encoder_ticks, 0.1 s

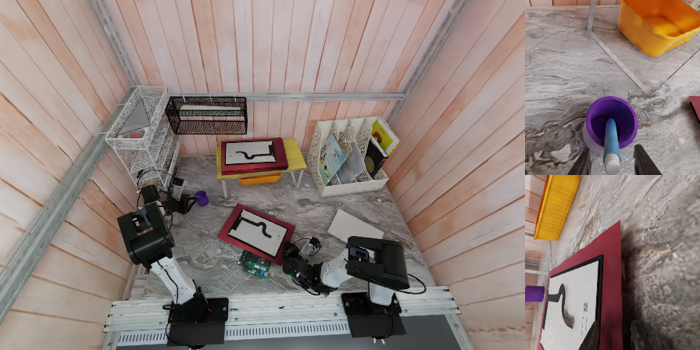R joints 72 107 26 39 49 97, 220 -28 21, 86 23 -46, -27 -55 -79, 25. L joints 29 111 62 -10 54 36, 424 382 78, 65 -56 -51, -51 -82 25, 34. Camera -104 103 896, 62 -4 -78, -4 -100 2
2866,3270,2340,2490,2604,3148,25,2377,3314,2750,1939,2658,2462,34

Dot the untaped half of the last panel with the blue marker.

2870,3273,2345,2485,2608,3156,25,2365,3323,2751,1974,2652,2442,35
